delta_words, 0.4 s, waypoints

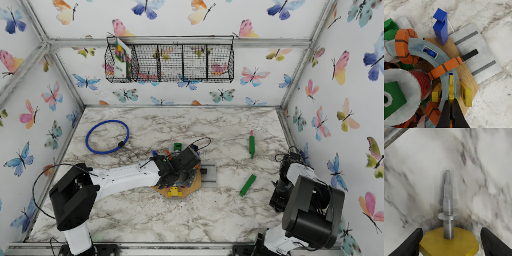R 360 856 308, 15 98 -10, -54 0 -84, 77. L -17 784 398, 25 86 44, 87 0 -50, 5. Camera 883, 0 78 63, 100 0 0

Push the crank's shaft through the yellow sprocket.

R right 3 away 1 tipright 1 open 1 L right 0 tipaway 0 close 5
